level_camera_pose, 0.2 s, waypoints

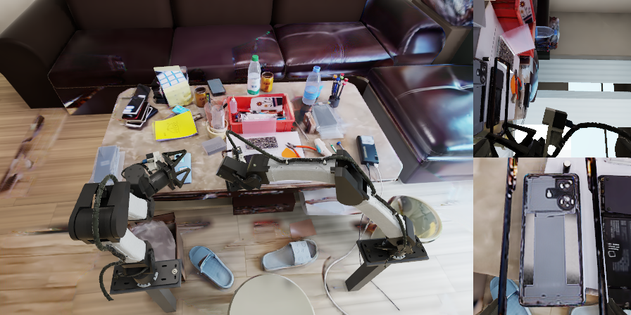R 12 828 596, -15 78 60, 97 -2 25, 74. L -174 724 592, 69 1 72, -1 -100 2, 92. Camera 901, 0 76 65, 100 0 0
R503707399485578560597498525074 L456681398569501572499400502092

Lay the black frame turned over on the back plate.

R503708399485578560597499525058 L456681398569501572499400502093
